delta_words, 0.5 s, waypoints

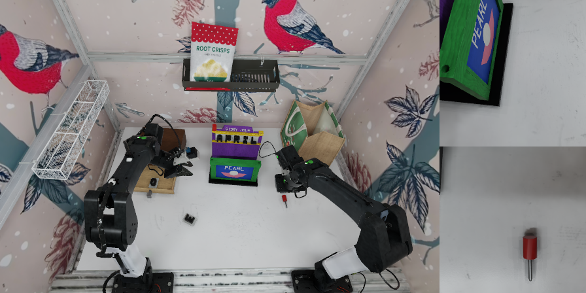R 274 793 443, 5 95 31, 100 -7 4, 25. L -97 724 475, 69 71 13, 6 13 -99, 33. Camera 919, 2 78 63, 100 -2 0

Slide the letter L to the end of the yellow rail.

R left 18 up 45 away 15 tipaway 22 cw 2 tipleft 2 close 1 L right 2 up 44 away 55 tipnear 1 ccw 12 tipright 14 close 1
